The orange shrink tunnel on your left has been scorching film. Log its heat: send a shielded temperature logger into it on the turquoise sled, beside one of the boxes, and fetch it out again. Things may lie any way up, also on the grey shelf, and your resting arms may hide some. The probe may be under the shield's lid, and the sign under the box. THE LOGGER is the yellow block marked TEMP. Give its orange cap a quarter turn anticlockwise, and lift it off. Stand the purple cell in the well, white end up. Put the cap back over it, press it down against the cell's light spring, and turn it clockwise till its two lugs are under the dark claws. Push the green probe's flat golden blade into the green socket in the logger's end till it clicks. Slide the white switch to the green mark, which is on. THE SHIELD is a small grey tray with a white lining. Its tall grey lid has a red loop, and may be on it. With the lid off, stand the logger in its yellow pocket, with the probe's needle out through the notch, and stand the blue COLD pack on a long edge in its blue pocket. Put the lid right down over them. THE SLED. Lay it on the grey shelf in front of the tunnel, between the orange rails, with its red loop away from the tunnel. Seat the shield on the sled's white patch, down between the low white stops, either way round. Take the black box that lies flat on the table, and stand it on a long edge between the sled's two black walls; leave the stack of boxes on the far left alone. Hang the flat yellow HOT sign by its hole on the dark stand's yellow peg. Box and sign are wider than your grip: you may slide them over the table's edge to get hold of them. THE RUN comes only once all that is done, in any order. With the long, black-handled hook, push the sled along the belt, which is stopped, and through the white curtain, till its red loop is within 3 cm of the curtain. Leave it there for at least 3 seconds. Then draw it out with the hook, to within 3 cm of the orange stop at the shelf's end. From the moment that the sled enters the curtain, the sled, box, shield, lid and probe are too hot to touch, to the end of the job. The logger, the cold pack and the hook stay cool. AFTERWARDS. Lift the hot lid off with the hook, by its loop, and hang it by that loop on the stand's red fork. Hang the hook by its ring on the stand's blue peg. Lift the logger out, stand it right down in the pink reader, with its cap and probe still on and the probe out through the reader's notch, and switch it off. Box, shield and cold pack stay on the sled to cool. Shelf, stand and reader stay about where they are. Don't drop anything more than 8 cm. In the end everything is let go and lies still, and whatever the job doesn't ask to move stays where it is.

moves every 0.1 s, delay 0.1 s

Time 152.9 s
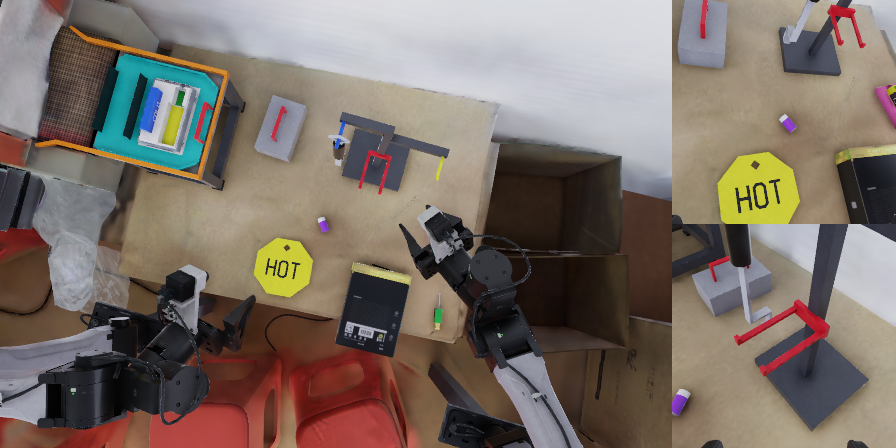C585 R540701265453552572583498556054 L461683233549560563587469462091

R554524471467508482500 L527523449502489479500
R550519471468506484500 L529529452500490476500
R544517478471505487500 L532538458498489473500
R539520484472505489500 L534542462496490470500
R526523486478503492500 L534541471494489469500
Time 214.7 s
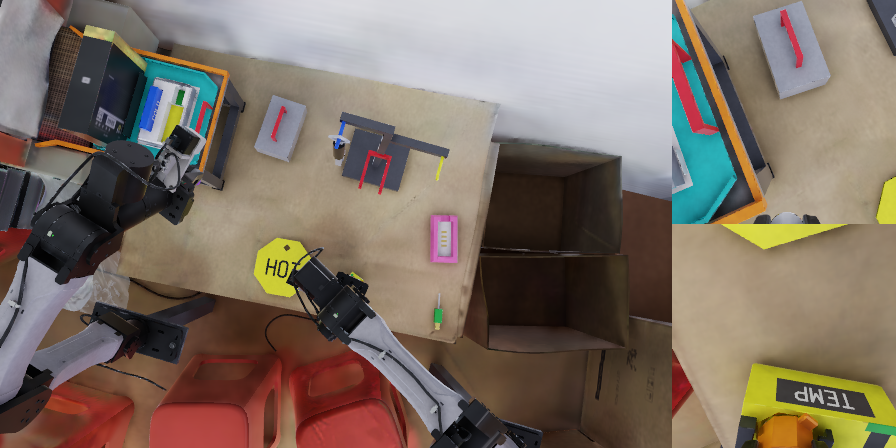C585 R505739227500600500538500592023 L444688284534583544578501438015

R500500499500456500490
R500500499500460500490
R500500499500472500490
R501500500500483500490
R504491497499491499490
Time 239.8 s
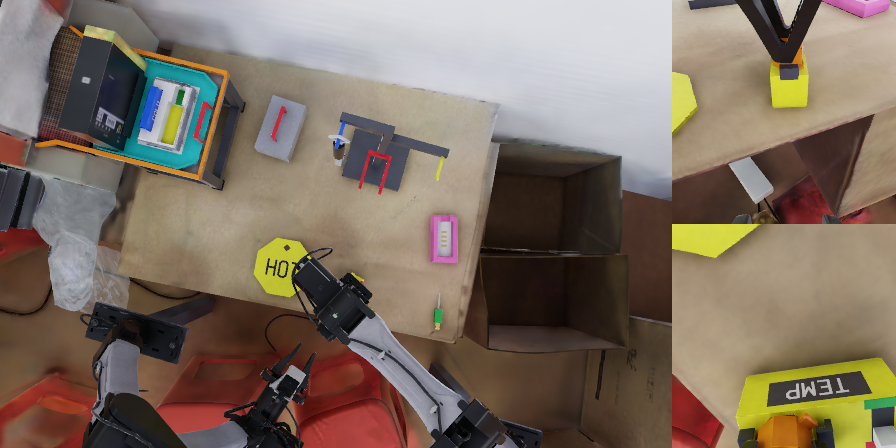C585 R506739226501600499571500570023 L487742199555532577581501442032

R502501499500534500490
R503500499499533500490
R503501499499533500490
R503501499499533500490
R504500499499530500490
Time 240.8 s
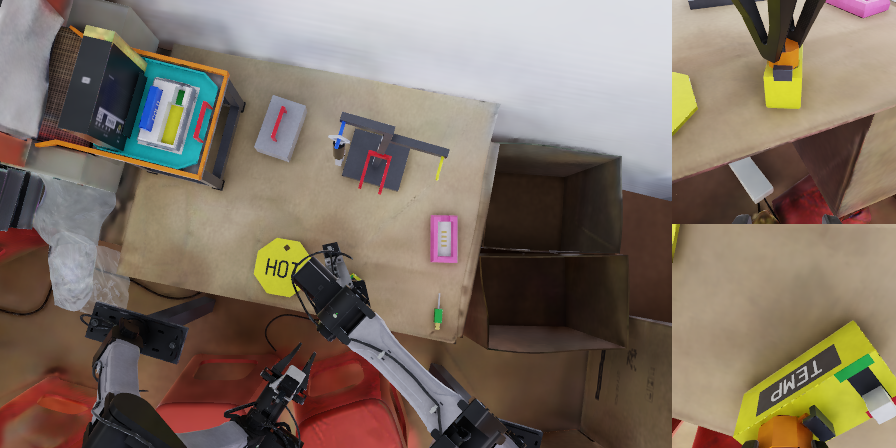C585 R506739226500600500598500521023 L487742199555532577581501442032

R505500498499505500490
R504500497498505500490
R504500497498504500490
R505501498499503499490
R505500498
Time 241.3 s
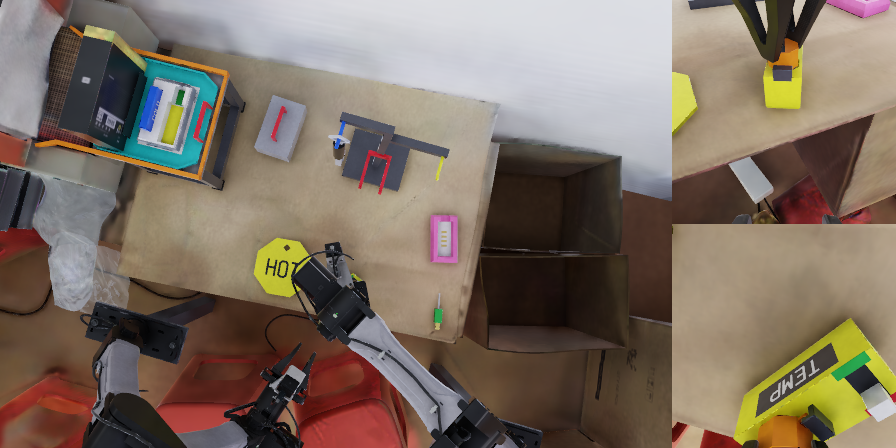C585 R506739226500600500599500517023 L487742199555532577581501442032

R505500498
R505500498
R504500498
R505500498
R505500498499501499524
R505500498499501499524
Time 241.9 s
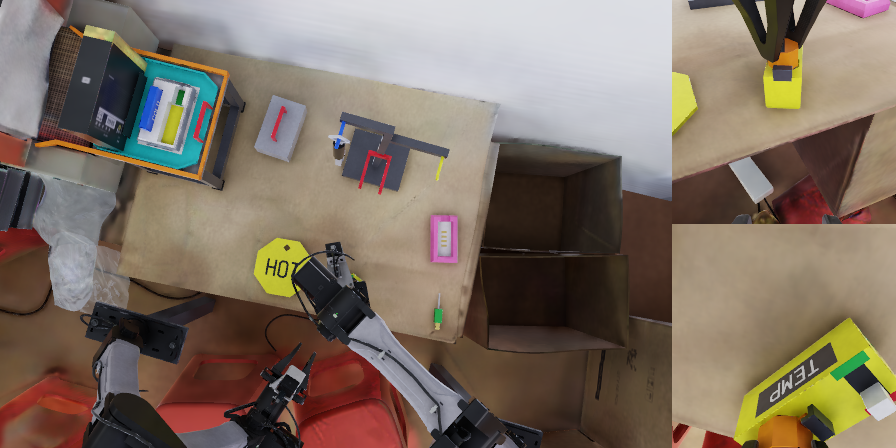C585 R506739226500600500599500516024 L487742199555532577581501442032

R504500498499501499521
R506498498
R506498498
R506498498
R506498498
R506498498
R506488498501500500500
R506477498503500502500
R506467498504500504500
R506458499506500505500
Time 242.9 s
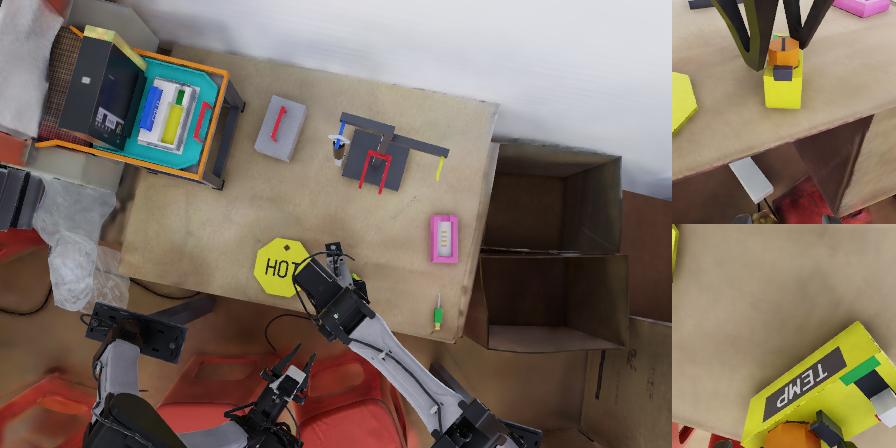C585 R505740226498600500599502515046 L487742199555532577581501442032

R503458500506500505500
R501459501506499505500
R500466500505499504500
R501471499504499503500
R501472499504499503500
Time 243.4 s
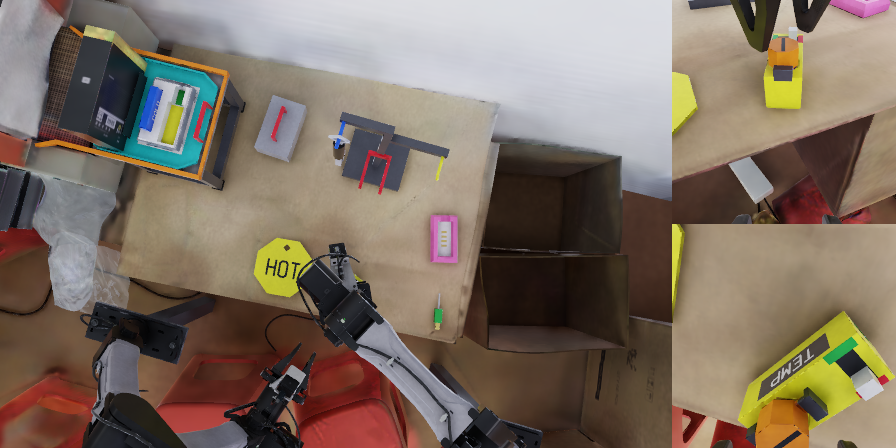C585 R506736226496600502599504515046 L487742199555532577581501442032

R501472499504499503500
R501474499503499503500
R502481498
R502490498
R501497499
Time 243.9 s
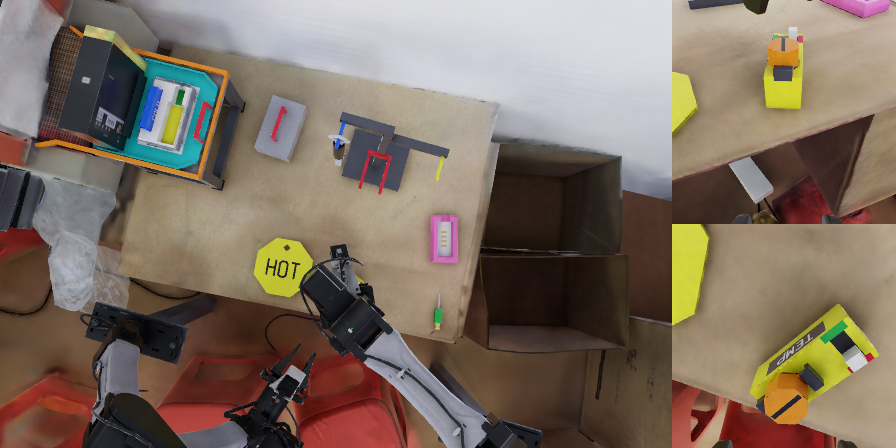C585 R506730226492600505599507515046 L487742199555532577581501442032

hold
R498499502
R498499502
R498500502
R499502501
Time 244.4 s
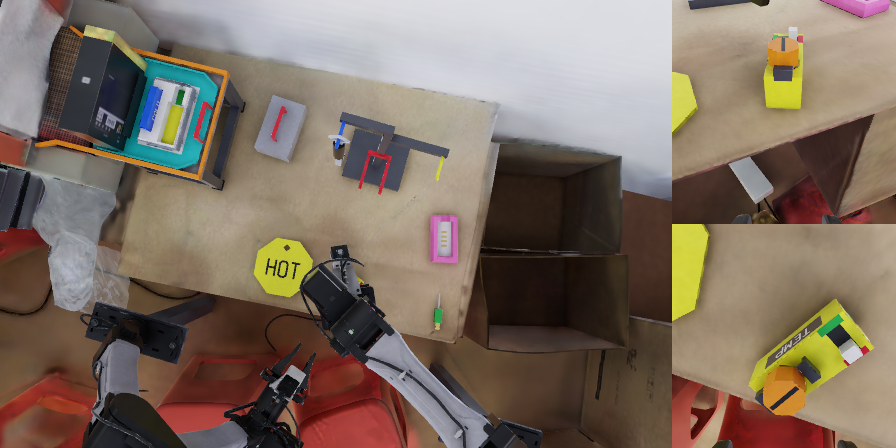C585 R506729226493600505599507515046 L487742199555532577581501442032

R499502501
R499502501
R500502501
R500503500
R500503500
R519499506503502501500 L514490510493505507524
R538495513505503503500 L528480520486509513524
R560496511506506503500 L538462533484513510513
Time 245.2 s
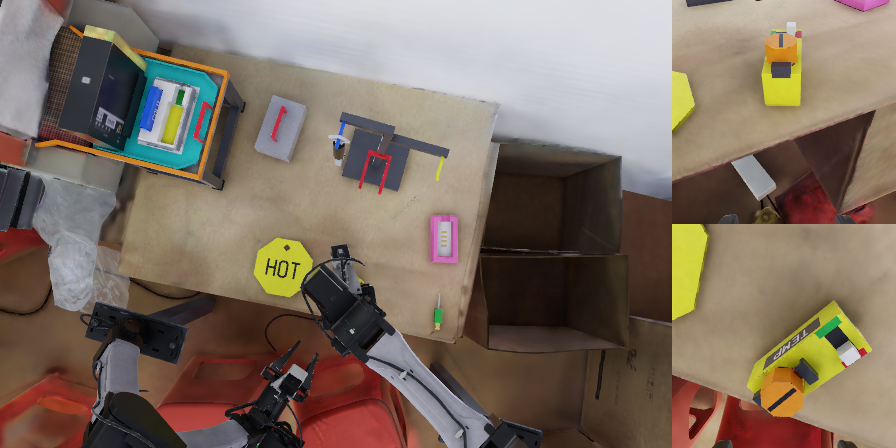C585 R509729226493600504599506515046 L488743201554536576581504441049

R567493512509508505500 L545447536484516503500
R565500504510508505500 L536458534491517499500
R562510497510507504500 L528474532495516498500
R558519490508507502500 L517495516498513498500
R556523487508507502500 L513504502499511497500
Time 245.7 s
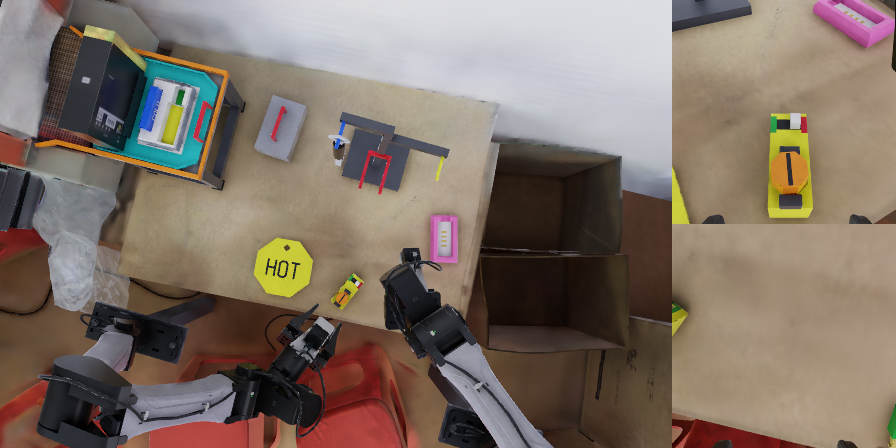C585 R539731224493599508600507502046 L499730220557550566576499435055

R550522484507507501500 L512505492499509495500
R546520480506507500500 L511508491498506495500
R527512490506504500500 L507515493499504497500
R512505499506502500500 L503521494499504500500
R501501508506500501500 L502516495499503500500
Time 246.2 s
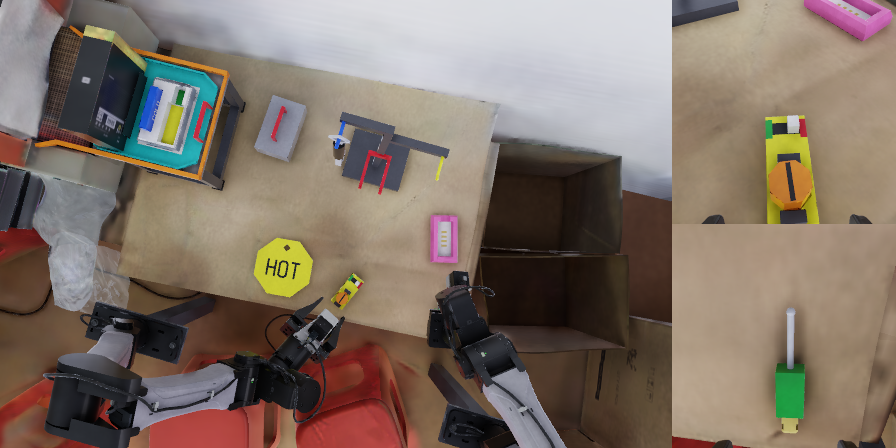C585 R558739214495599509599506492046 L500734221560550563573499431055

R500501507505500500500 L503508495499503498500
R501502504504500500500 L505501494498503497500
R502502503504500500500 L505500495498503497500
R502501502503500500500 L504500495499503497500
R502500502 L504500495499503497500
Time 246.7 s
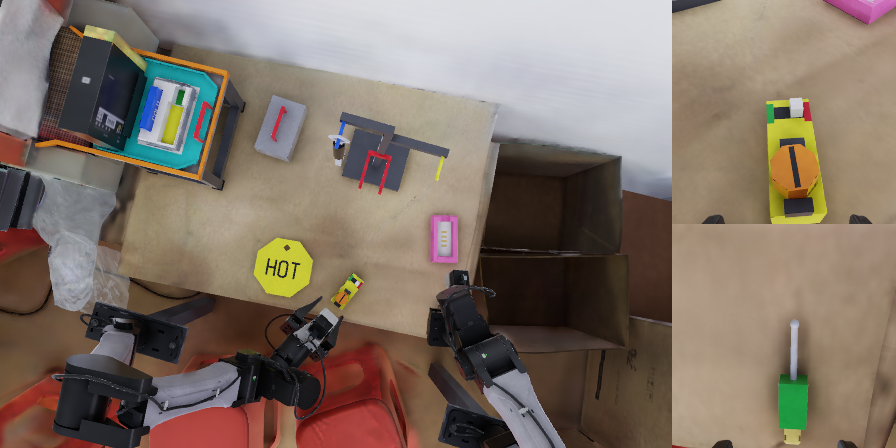C585 R558739215494599512599507492046 L500737221560550562572500431055

R501499503 L503500496499502498500
L503500496
L502500497
L501501498
hold
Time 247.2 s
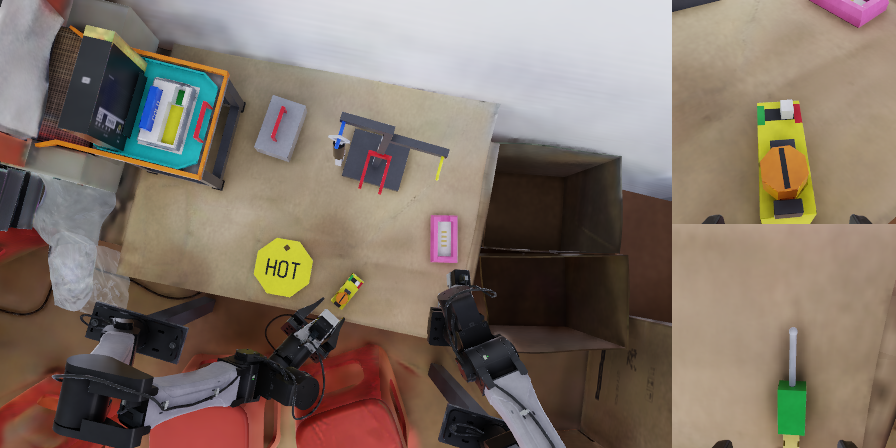C585 R558739216494599514599507492046 L501737220562550561571498430055

hold
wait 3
R500508498496501498500 L504504505500498501500
R500516498493501497500 L508507509500497501500
R501524498490501496500 L512509514500496501500
R500527498489501496500 L516505515500495499500
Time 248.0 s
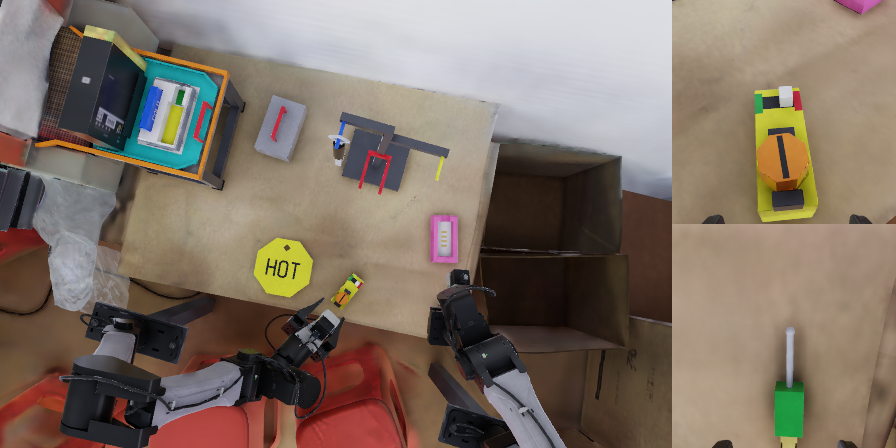C585 R559741215495599511600506492046 L501740220560551561571501429055

R499520501492501497500 L515498515500495498500
R497512505495501498500 L514497514500495497500
R497508507497501499500 L513496512500496497500
R496508507497501499500 L512497513500496498500
R497508505497501498500 L512497513500496498500
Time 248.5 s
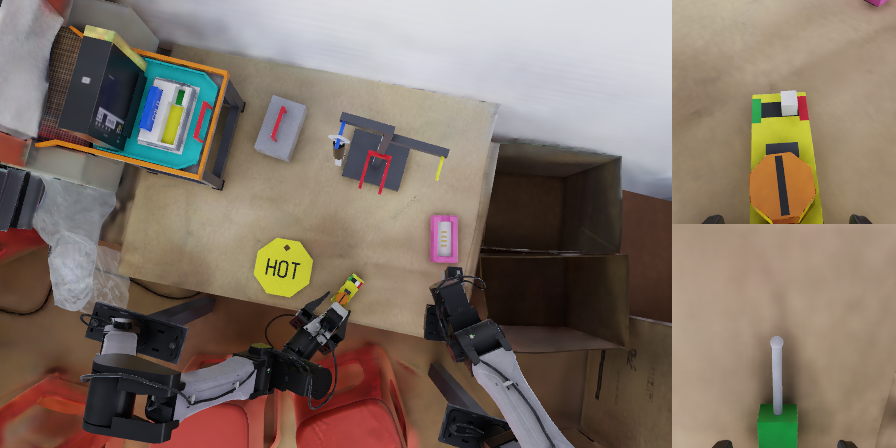C585 R559748214499600502600502492046 L504744223557552563573502432055

R497507505497501499500 L511495512500496498500
R497505505 L510495511500496498500
R497503505 L509496511500496498500
R497503505 L509498511500496499500
R497503505 L507497510500497499500
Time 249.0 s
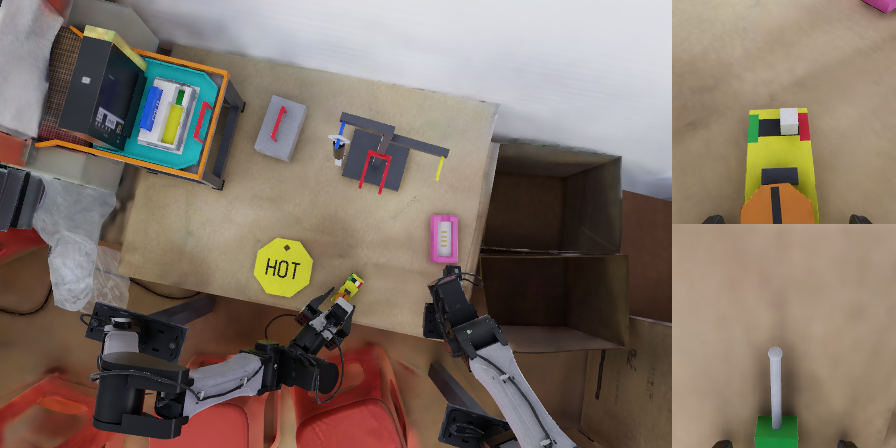C585 R559749214499600500600501492046 L506745225556552564575502434055

R497503504 L505496509500497499500
R498502503 L504495508500497498500
L504494507
L504494507
L504494507
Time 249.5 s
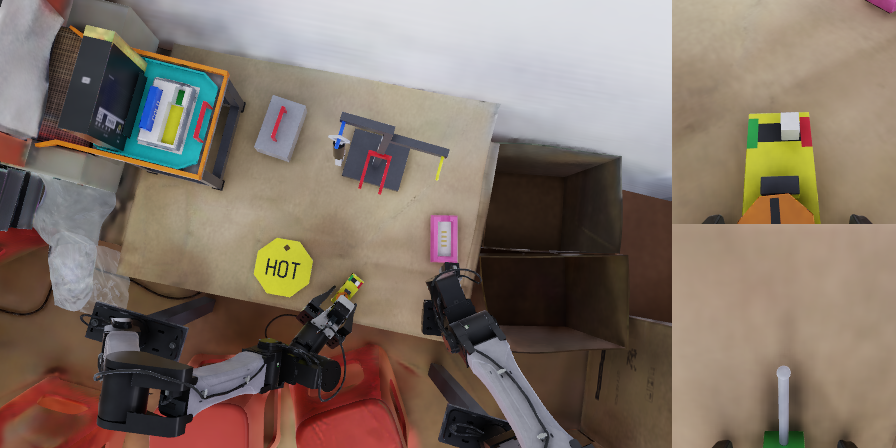C585 R559750216500600500600500492046 L507745226556552565575502434055

L503495506
L501497504
L499500502
L499500502
L499500502
hold
L498501501
L498501501
L498501501
L498501501
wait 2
R500500499500500500460 L499500500501500501460
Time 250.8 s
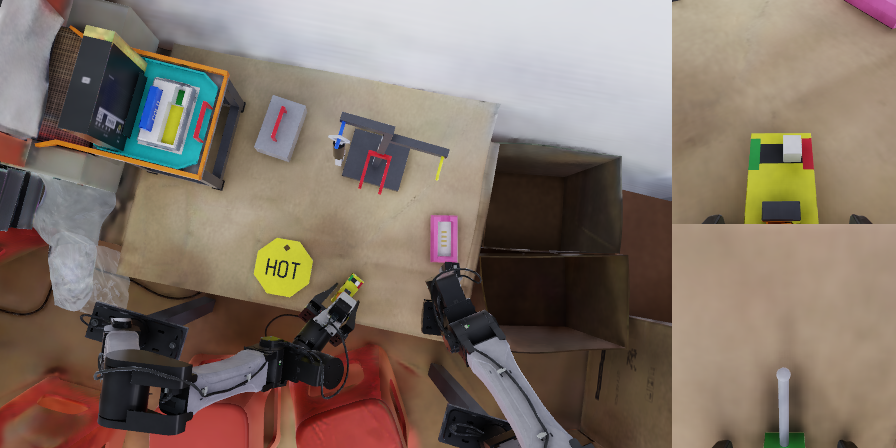C585 R559750216500600500600500491046 L508744228555551566576500436055

R500500499500500500460 L499500500501500501460
R500500499500500500475 L499500500500500501463
R500501498499500500486 L500500500500500500471
R500501498499500500486 L500500500500500500471
R500501498500500500486 L500500500500500500471
